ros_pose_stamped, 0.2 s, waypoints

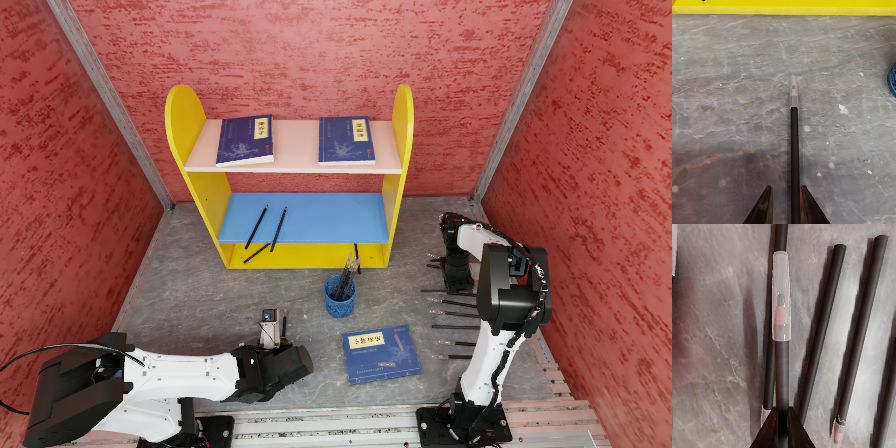R 329 -377 43, -7 -21 -98, -100 4 6, 7. L 191 120 59, 75 1 -66, 2 -100 0, 19. Camera -125 -22 855, 66 -2 -75, -3 -100 0
right_pose: {position: {x: 0.3289, y: -0.3768, z: 0.0434}, orientation: {x: 0.692, y: -0.714, z: 0.051, w: 0.099}}
right_gripper: {position: 0.0071}
left_pose: {position: {x: 0.1906, y: 0.1203, z: 0.0588}, orientation: {x: -0.912, y: -0.009, z: -0.410, w: 0.002}}
left_gripper: {position: 0.0186}

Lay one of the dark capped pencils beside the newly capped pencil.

right_pose: {position: {x: 0.2901, y: -0.3206, z: 0.0587}, orientation: {x: 0.764, y: -0.637, z: 0.075, w: 0.072}}
right_gripper: {position: 0.0000}
left_pose: {position: {x: 0.2236, y: 0.1670, z: 0.0680}, orientation: {x: -0.950, y: 0.006, z: -0.313, w: 0.008}}
left_gripper: {position: 0.0203}
